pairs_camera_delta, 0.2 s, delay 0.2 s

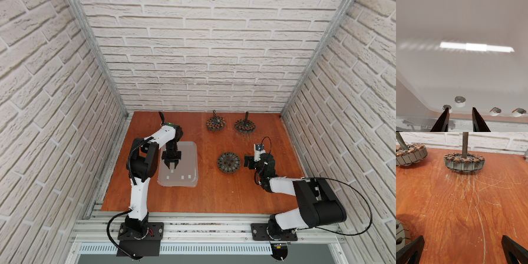R 321 133 941, 1 -40 92, 100 -6 -4, 92. L -144 197 920, -4 87 50, 100 1 8, 27. Camera 886, 2 -63 -78

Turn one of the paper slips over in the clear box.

R: position x=+0 y=+0 z=+0 | L: position x=+2 y=-2 z=-3 rotation rx=-0.9 ry=+2.0 rz=-1.7 grip=+1
